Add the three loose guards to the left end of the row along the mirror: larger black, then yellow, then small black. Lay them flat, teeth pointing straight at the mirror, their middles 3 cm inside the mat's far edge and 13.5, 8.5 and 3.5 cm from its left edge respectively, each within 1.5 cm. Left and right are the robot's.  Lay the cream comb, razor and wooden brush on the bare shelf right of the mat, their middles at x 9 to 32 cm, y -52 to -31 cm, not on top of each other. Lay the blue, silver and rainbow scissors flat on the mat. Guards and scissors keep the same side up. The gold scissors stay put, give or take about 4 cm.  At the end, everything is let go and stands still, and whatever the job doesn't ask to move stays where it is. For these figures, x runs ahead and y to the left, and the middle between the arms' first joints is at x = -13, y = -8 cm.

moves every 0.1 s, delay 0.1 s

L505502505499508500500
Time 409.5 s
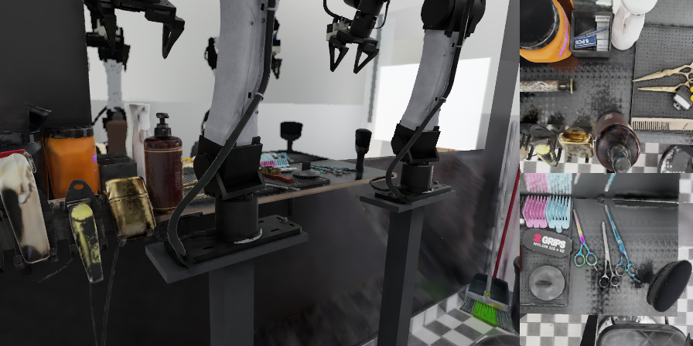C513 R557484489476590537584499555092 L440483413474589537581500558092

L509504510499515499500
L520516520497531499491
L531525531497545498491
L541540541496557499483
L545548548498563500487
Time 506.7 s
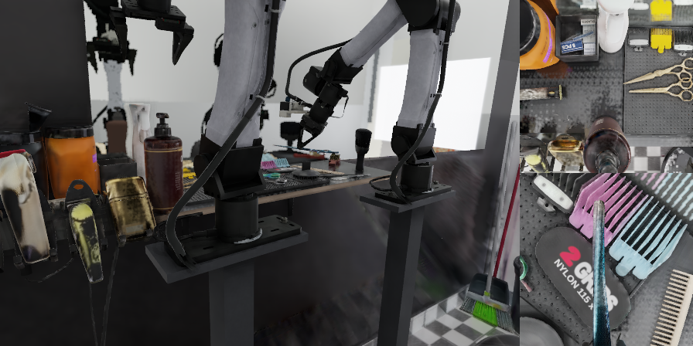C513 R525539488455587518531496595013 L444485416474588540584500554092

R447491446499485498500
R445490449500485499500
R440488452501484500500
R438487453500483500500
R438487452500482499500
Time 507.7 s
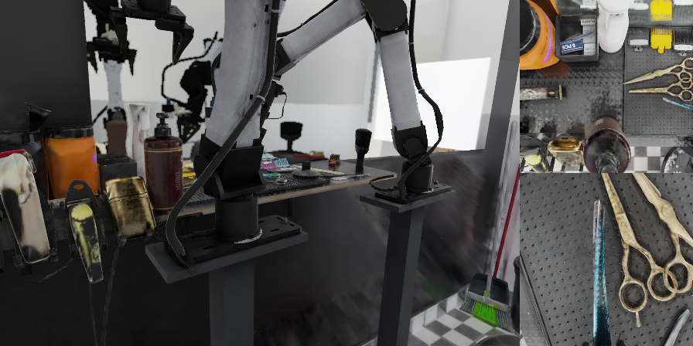C513 R482542443462592488475503597013 L444485416474588540584500554092

R478510487501494503500
R482504492501496504500
R485495495501497504500
R487492496501498504500
R488491496500498504500
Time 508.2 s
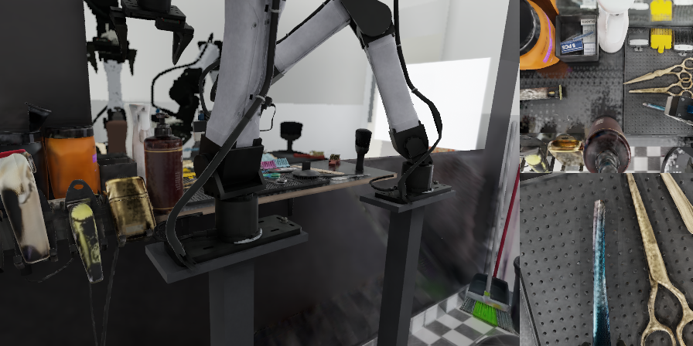C513 R478548439464592485470503595013 L444485416474588540584500554092

R488490497500498504500
R489490497500498504500
R489490497500498504500
R490491497500499503500
R493493497
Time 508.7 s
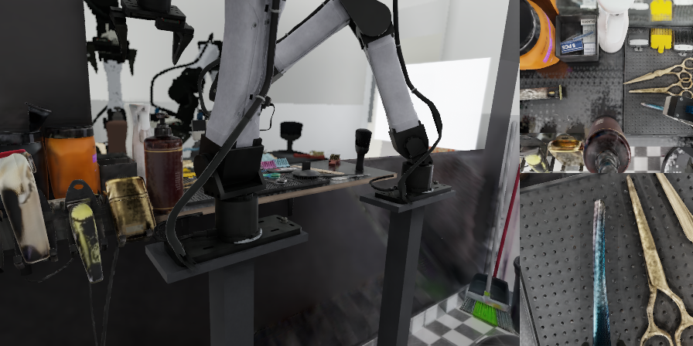C513 R477548439463592485469503595013 L444485416474588540584500554092

R496496498
hold
hold
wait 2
R500508499500499500500
R499515498
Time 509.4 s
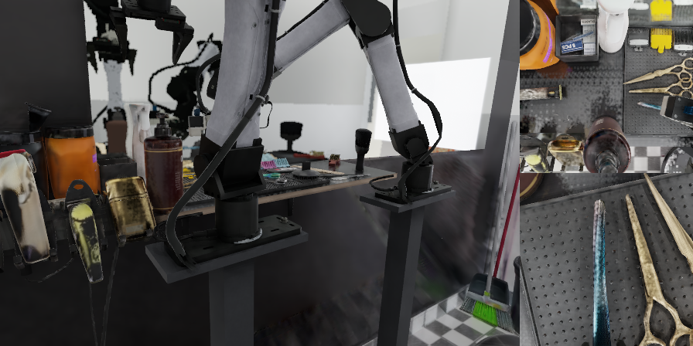C513 R474546438461591485468502595013 L444485416474588540584500554092

R499521497500498499500
R503526496500497498500
R506525496500498497500
R509523497500498497500
R511518497500499497500
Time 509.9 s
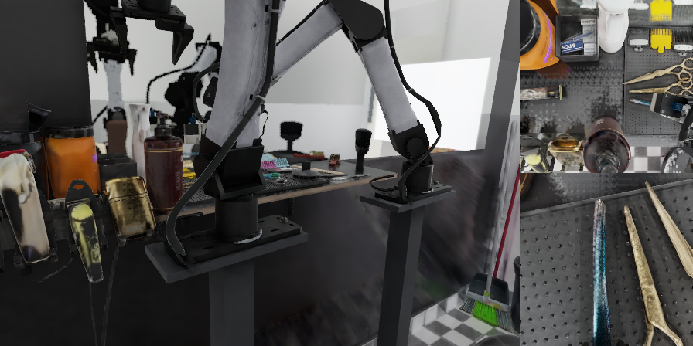C513 R471551438459590485467501594013 L444485416474588540584500554092

R511514498500499497500
R511511498500499497500
R510510498500499497500
R510511498500500497500
R510511498500500497500
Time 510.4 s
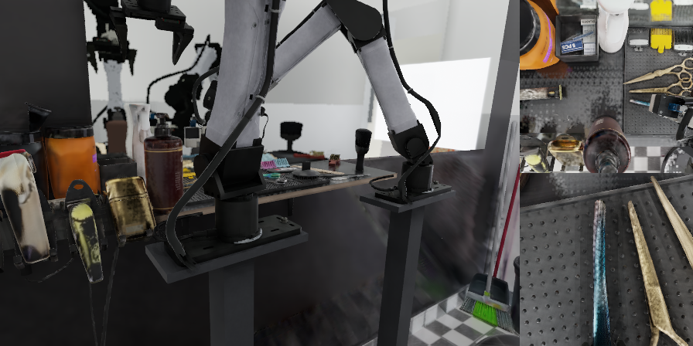C513 R471553437459590485466501594013 L444485416474588540584500554092

R508508499
R505504500
R502502501
hold
hold
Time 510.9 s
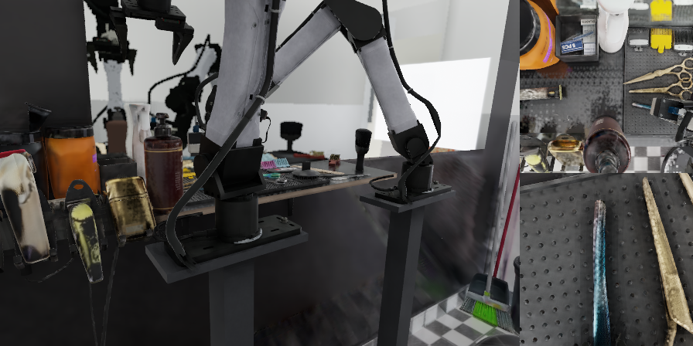C513 R474555437462591484466502594013 L444485416474588540584500554092

hold
R500500501500500500516
R500499501500500500516
R500499501500500500510
hold
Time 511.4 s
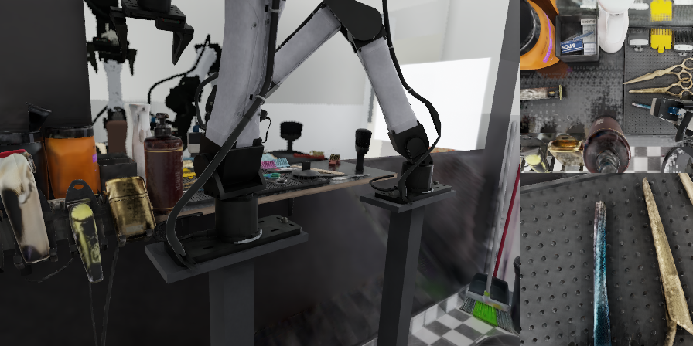C513 R474555437462591484466502594028 L444485416474588540584500554092

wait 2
R499493501500500502500
R497486501501500503500
R495477501501500506500
R493467502502500508500
R492456502502500511500
R492449502502500513500
R506449509502507509500
R520451516501514505500
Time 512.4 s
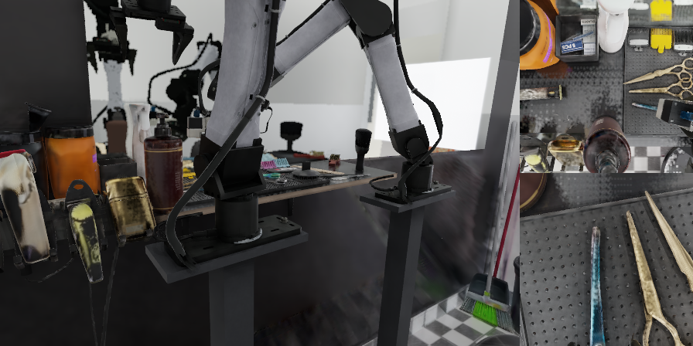C513 R472545437454588486466497594028 L444485416474588540584500554092

R537448526500522502500
R545444536500530501500
R549442543501535501500
R550443545501537501500
R554449546500538500511
